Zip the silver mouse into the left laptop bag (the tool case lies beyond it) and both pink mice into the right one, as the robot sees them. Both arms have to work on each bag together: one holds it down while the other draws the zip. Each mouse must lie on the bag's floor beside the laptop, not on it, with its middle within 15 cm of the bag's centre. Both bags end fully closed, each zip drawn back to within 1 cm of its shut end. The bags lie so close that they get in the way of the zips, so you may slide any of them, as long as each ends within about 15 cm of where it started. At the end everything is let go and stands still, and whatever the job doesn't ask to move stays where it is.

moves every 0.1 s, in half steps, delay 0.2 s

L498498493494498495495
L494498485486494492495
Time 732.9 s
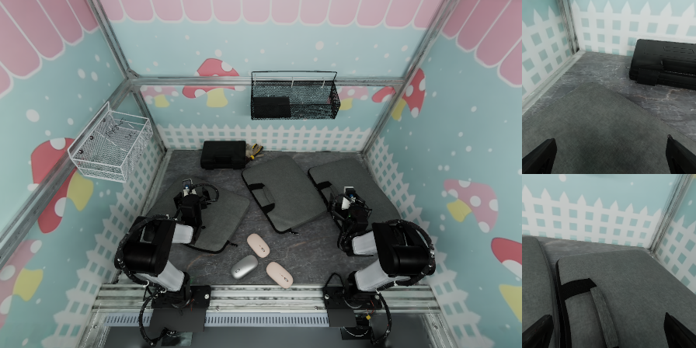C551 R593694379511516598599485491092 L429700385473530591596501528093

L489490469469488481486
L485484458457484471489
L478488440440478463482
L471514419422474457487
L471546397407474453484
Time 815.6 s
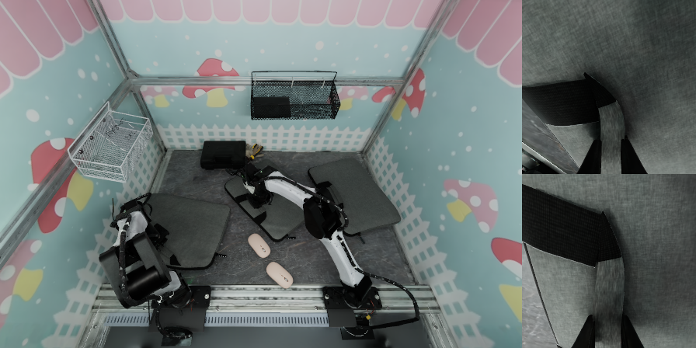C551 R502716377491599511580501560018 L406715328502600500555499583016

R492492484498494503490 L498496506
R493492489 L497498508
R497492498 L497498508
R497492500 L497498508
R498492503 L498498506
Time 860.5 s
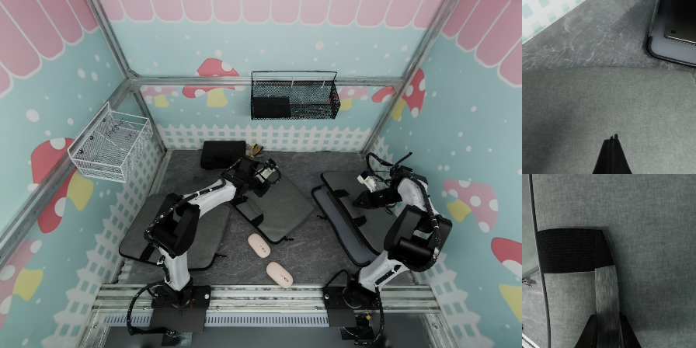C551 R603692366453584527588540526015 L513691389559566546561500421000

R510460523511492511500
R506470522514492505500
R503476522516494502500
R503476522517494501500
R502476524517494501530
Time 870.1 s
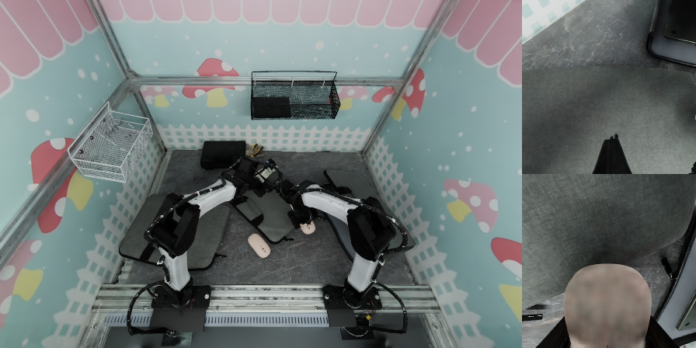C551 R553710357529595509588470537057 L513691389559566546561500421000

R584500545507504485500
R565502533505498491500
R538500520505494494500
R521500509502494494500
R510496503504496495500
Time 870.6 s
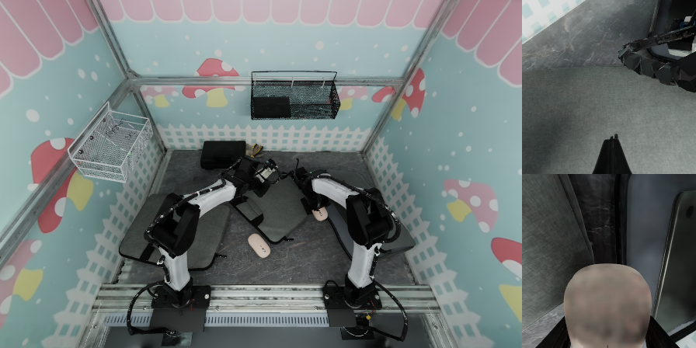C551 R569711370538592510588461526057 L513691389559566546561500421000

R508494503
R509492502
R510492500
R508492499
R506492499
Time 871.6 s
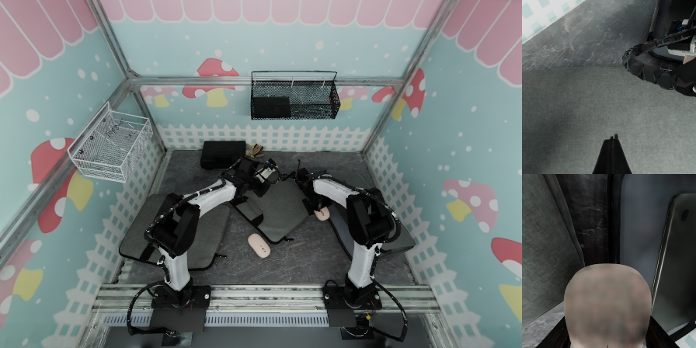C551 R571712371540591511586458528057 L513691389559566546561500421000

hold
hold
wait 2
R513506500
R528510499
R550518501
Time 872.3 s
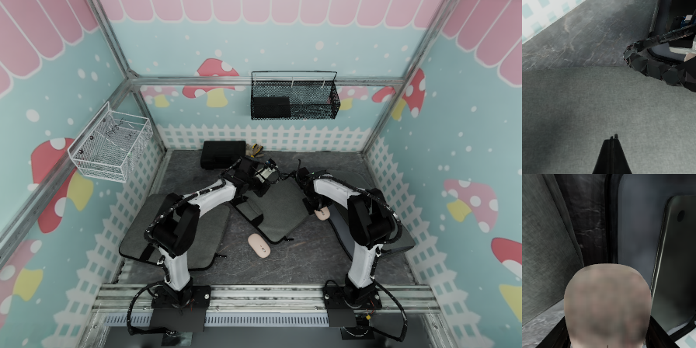C551 R571711371540591512587458528057 L513691389559566546561500421000

R562522505
R559520513
R552516521502494501500
R542514525503492502500
R536516525503492502500
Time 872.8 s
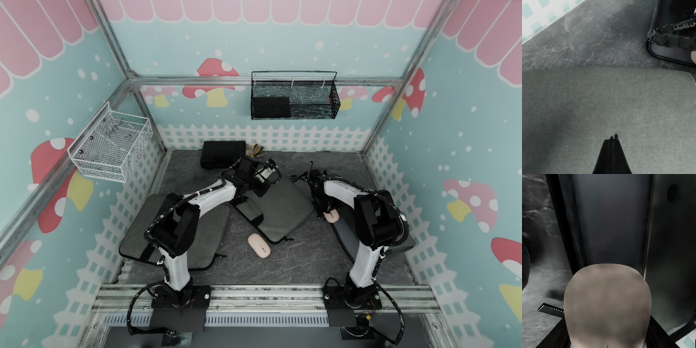C551 R584715369541591509587458526057 L513691389559566546561500421000

R519524518502494501500
R505530514
R487530507
R479530501
R482526501
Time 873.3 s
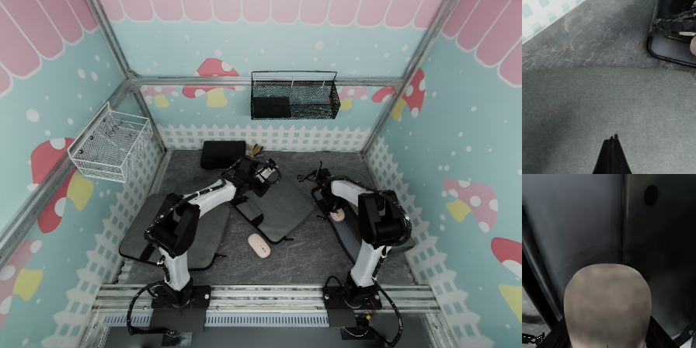C551 R589717372540591511587458527057 L513691389559566546561500421000

R486524499
R490522500497500500514
R491522498497500500508
R491522498
R492522497
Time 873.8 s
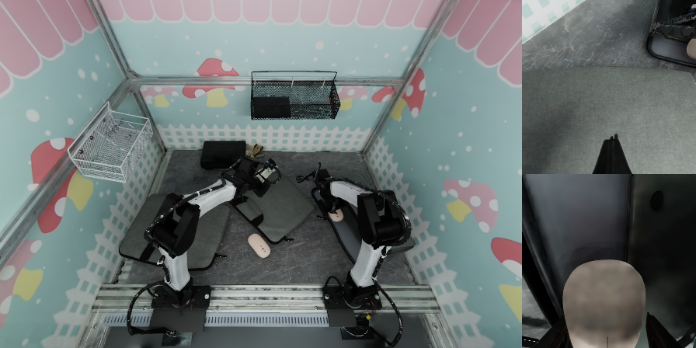C551 R588717372540591513587458527068 L513691389559566546561500421000

R494520498
R497516498
R497510498
R495506496
R495504496
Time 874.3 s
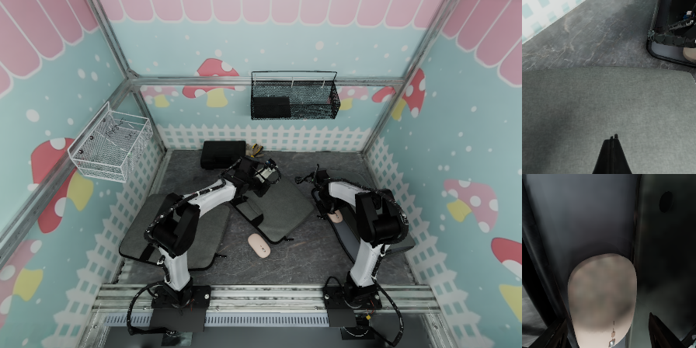C551 R588719372541590512586457527066 L513691389559566546561500421000

R492492497 L490492510500498500500
R492478497 L480484520500496500500
R485464493 L466470534501490498500
R476452494 L455460548501486498500
R460450489 L449456552500486500500
R447450487 L448458551498486499500
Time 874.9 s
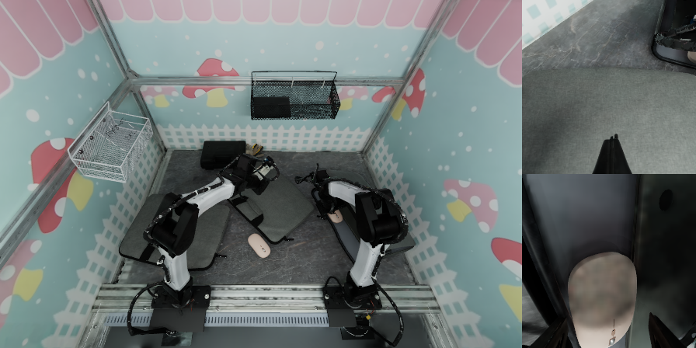C551 R587718372541590511586457528066 L509687393558566549565500424000

R426450478 L456470540497488500500
R410446473505502504500 L462486529494490501500
R388446458501496511500 L477498513493494502500
R378448445498494519500 L488504506494498501500
R372452433493490522504 L494504501
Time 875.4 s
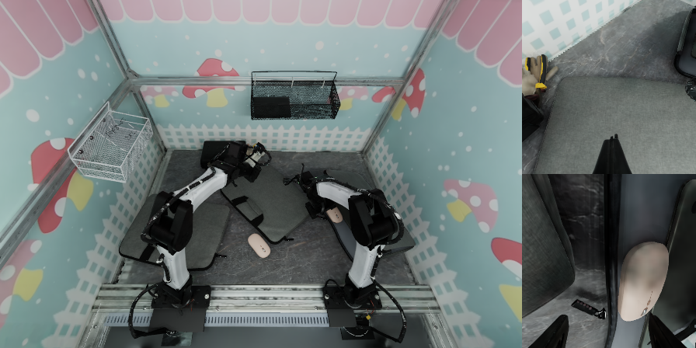C551 R570714367539591511585459533066 L501680401554565554571500429000

R367450430492488527500 L496502502
R363450429491486528505 L496500502
R363452429489486530500 L498500503
R363452429488486529500 L498500503
R363456429485486529500
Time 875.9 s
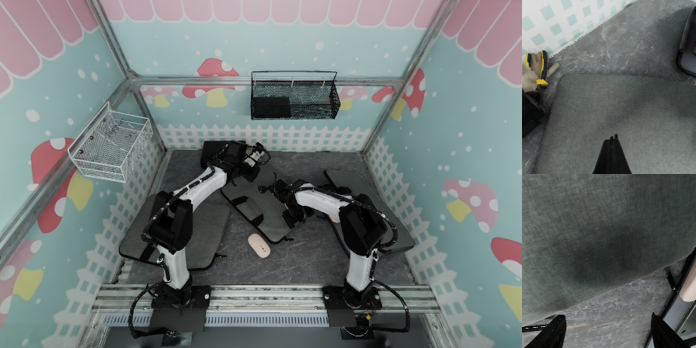C551 R544711355527596510584472546070 L501681401553566553571500429000

R363464426483484528505
R364474424482484524505
R377478430483484522500
R388478438484486521500
R431494462489492514500
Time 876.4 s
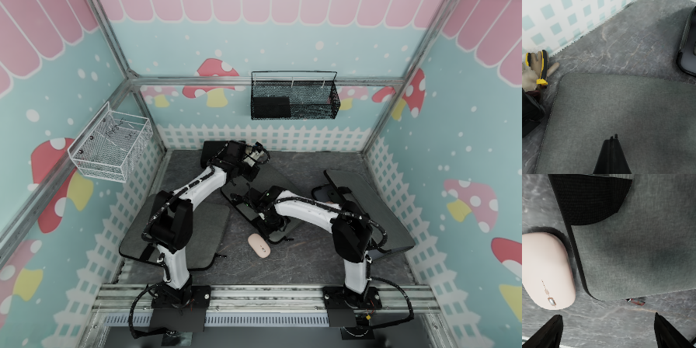C551 R512706339506600504579492561075 L500681401554566553571499429000

R465510480493498509500
R491510495495502504500
R496504502
R498498506
R498494506
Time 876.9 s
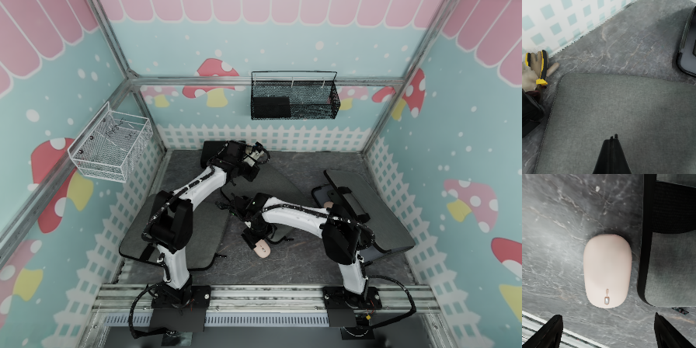C551 R503707333502600499577499564075 L500681401554566553571499429000

R498494506
R498494506
R499494507
R499494507
R498494506
R498494503
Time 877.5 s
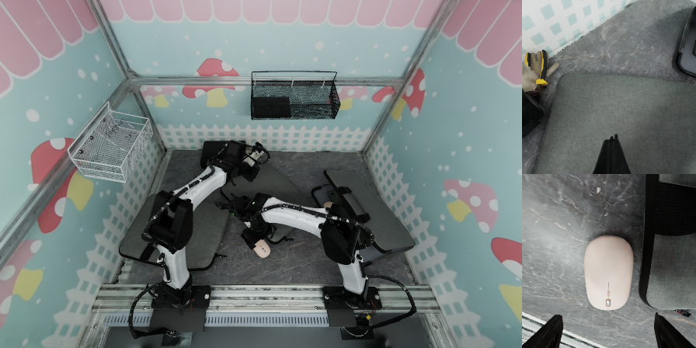C551 R503707333501600499577500564075 L500681401554566553571499429000

R496494502
R496494502
R492510497
R492526491502496501500
R491546485
R495564481
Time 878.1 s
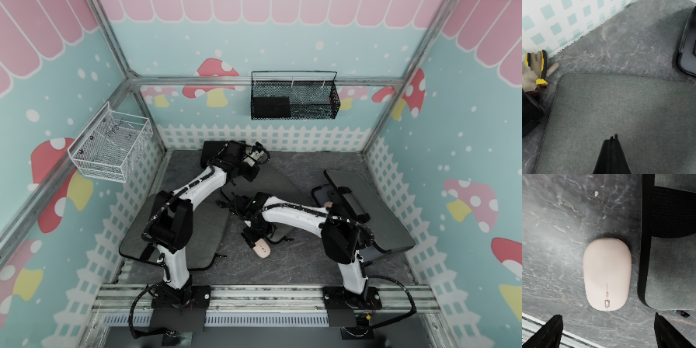C551 R502707334500600499577500563075 L500681401554566553571499429000

R495566481
R495564486
R496552492
R499544494
R501532493
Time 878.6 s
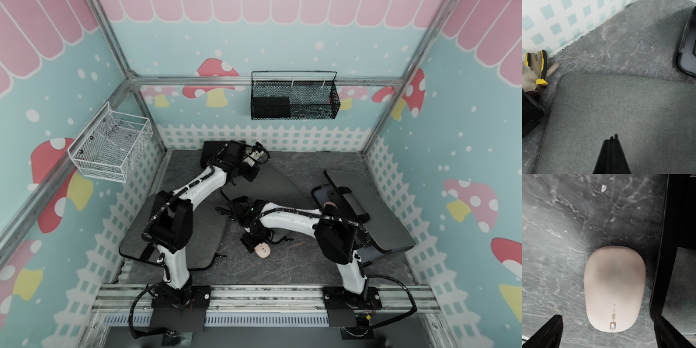C551 R502716333500600499576500564075 L500681401554566553571499429000

R503524492
R498522486
R495522481
R494534478
R494540478
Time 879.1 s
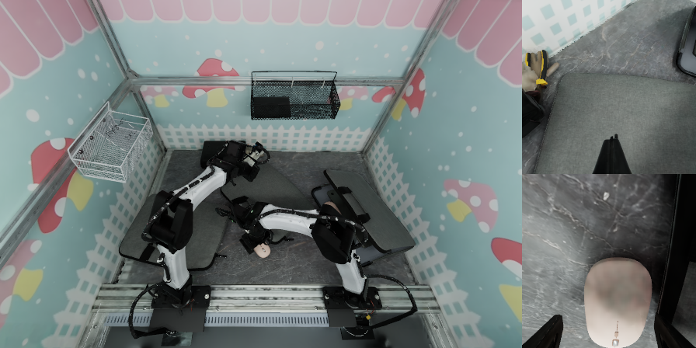C551 R500719333499600500577501564075 L500681401554566553571499429000

R497536485
R498534486
R499534484
R499534484
R503534487497498498495
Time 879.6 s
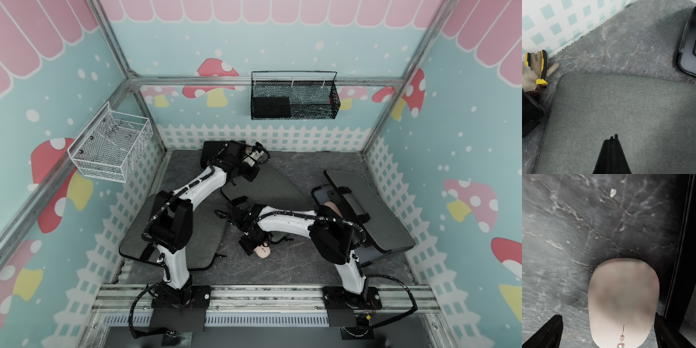C551 R500720332500600501577500564075 L500681401554566553571499429000

R505534491497496498495
R506534492496496499490
R506532492493498499490
R505532491493498499490
R501532486492496501490
R499532484492496501490
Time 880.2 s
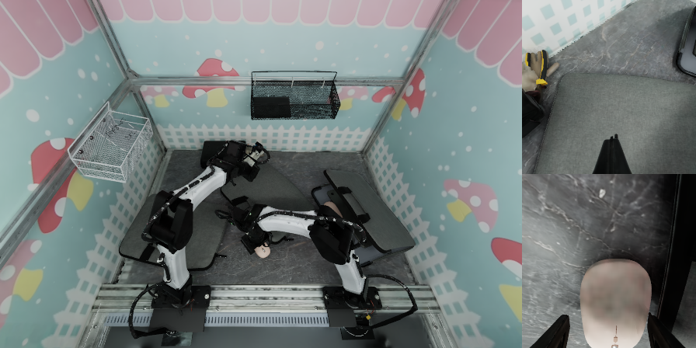C551 R501720333502600503577497563061 L500681401554566553571499429000

R498532483490496503490
R495532481490496503490
R493532479489496504490
R493532479489496504495
R495530481489496504495
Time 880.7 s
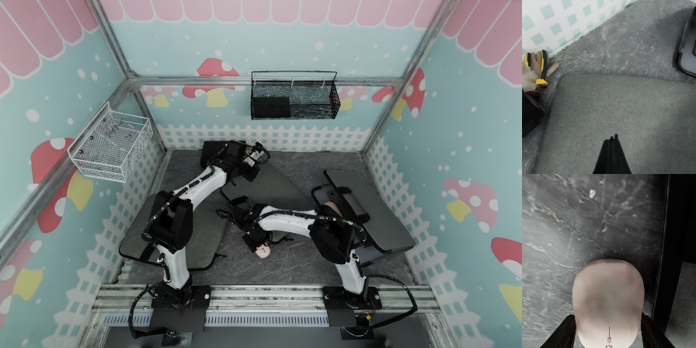C551 R502720334503600504578496563053 L500681401554566553571499429000

R493532479490496503495
R493532479490496503505
R493530479489496504500
R495530481489496504500
R493532479490496503500
R493532479490496503500
R495514481489496504500
R495496481489496504500
R500458480490496503500
R509422482492498501500
R561418487498506493505
R615422496505514484505
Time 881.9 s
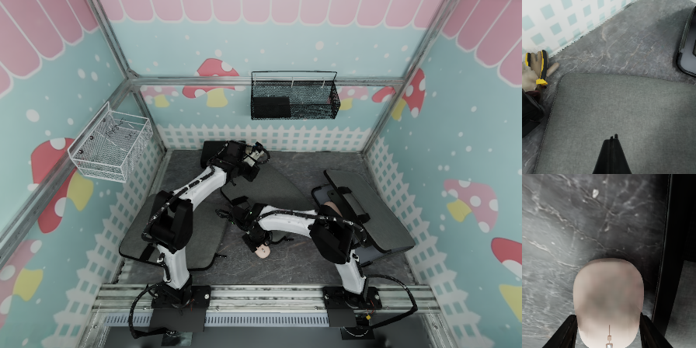C551 R501719333502600502577497563049 L500681401554566553571499429000

R664442501511522476500
R688464512516528469505
R693480516519530466500
R690484516520528465505
R685482517521526466505
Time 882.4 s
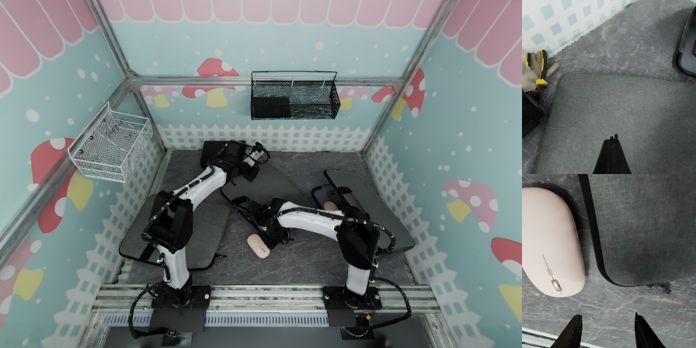C551 R526710332513599503584488553040 L500681401554566553571499429000

R685480520523526467500
R683482519523526467505
R682482517521524466500
R658490522517514472505
R634498526514504478505
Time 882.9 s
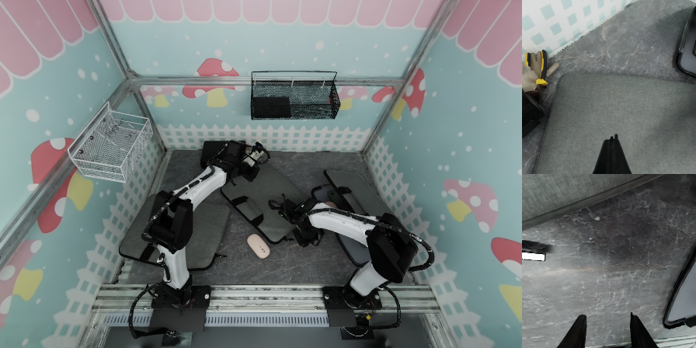C551 R561710334531595507590469532032 L500681401554566553571499429000

R599502526509496485500
R574502525509490489505
R544496519507488491500
R526492512506490492505
R515488507505492494505
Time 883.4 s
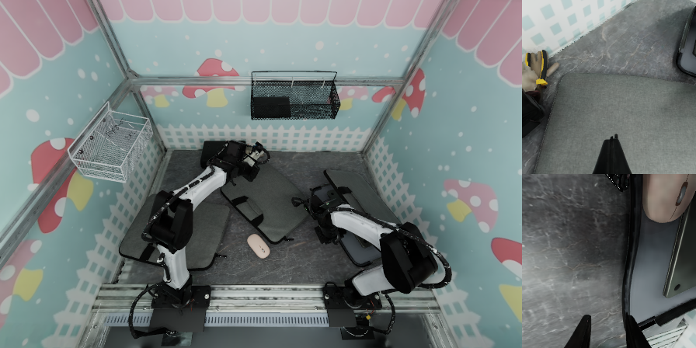C551 R579712338537592508589462525026 L500681401554566553571499429000

R514488501505494494500
R514488498503496492505
R514488498503498492500
R512490497502498494505
R511492496501498496505
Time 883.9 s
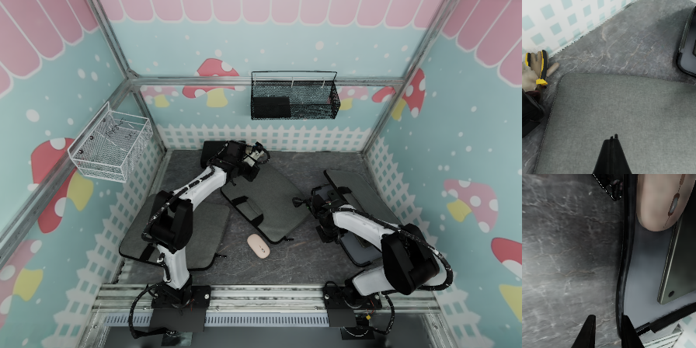C551 R580712339538592512588460527017 L500681401554566553571499429000

R508496493
R505498494498500499505
R504500495
R501502498498502499505
R501502498500502500505
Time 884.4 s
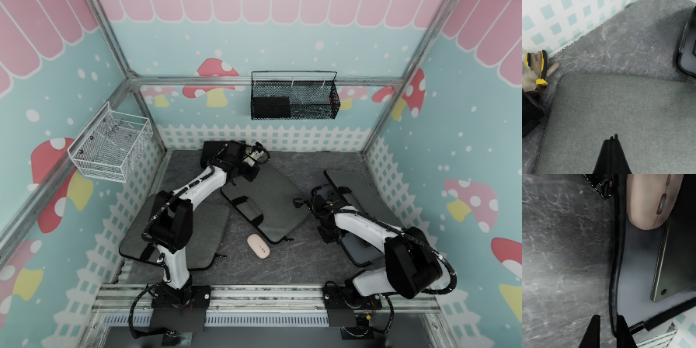C551 R581711339539591513587459528010 L500681401554566553571499429000

hold
R500502500500500500505
hold
R499500502500500500505
R499500502500500500505
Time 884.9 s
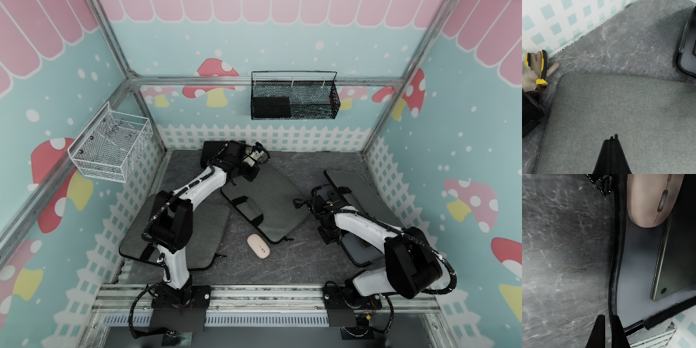C551 R581711339540591512586458528001 L500681401554566553571499429000

hold
hold
R482498501498498503514
R466496499498496506507
R427492496494490511509
R390488495492486517505
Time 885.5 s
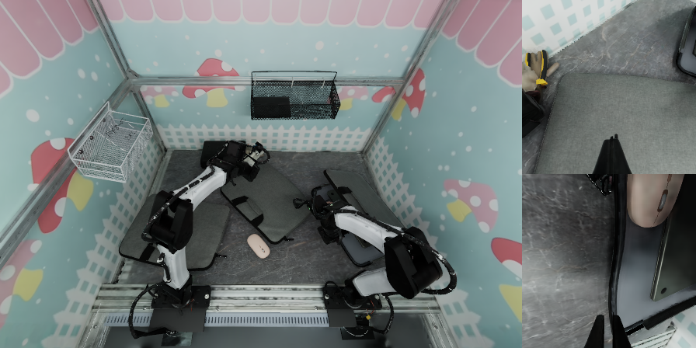C551 R581711338540591512586458529007 L500681401554566553571499429000

R357484492489484524519
R341484485485484526514
R334484479481484528520
R332486475479484530514
R334486472478484528521
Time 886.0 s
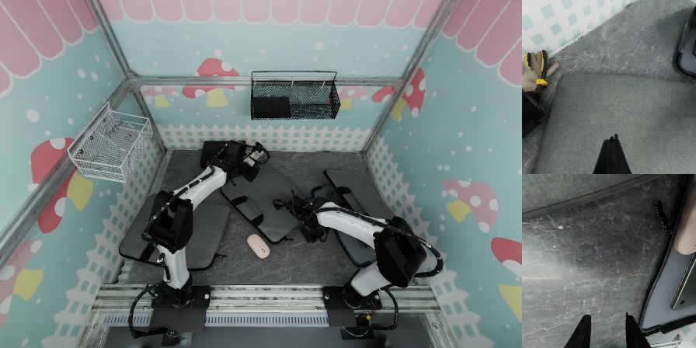C551 R558708339530594514584467543030 L500681401554566553571499429000

R335486471478484528514
R333484471476482527520
R333484471476480527514
R348488470477482523517
R362490469478482521510
